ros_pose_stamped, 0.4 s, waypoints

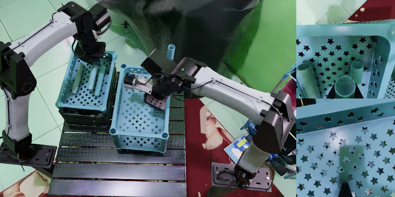R 180 -37 191, 7 44 -90, 99 -16 0, 0. L 338 179 161, 2 -3 -100, -2 -100 3, 21. Camera -223 -80 950, 48 4 -88, 10 -99 1
right_pose: {position: {x: 0.1795, y: -0.0373, z: 0.1908}, orientation: {x: -0.743, y: -0.630, z: -0.173, w: 0.147}}
right_gripper: {position: 0.0000}
left_pose: {position: {x: 0.3381, y: 0.1787, z: 0.1606}, orientation: {x: 1.000, y: -0.009, z: 0.011, w: 0.017}}
left_gripper: {position: 0.0211}

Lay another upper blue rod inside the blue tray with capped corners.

right_pose: {position: {x: 0.1708, y: -0.0561, z: 0.1693}, orientation: {x: -0.749, y: -0.632, z: -0.145, w: 0.134}}
left_pose: {position: {x: 0.3306, y: 0.1843, z: 0.1458}, orientation: {x: 1.000, y: -0.004, z: -0.019, w: -0.006}}
left_gripper: {position: 0.0000}
